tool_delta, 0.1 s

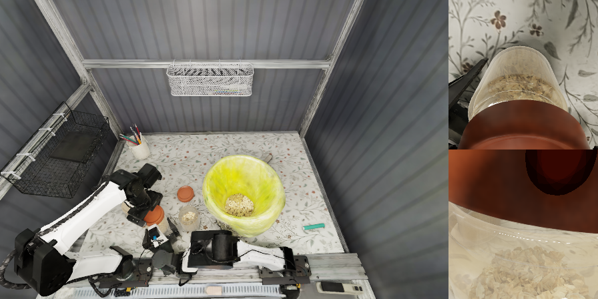R -288 846 284, -48 7 88, 87 -6 48, 93. L -294 744 300, 1 100 0, 39 -1 92, 84. Camera 883, 0 76 65, 100 0 0

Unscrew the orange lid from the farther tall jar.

R514502498500502506501 L501496496501502501486
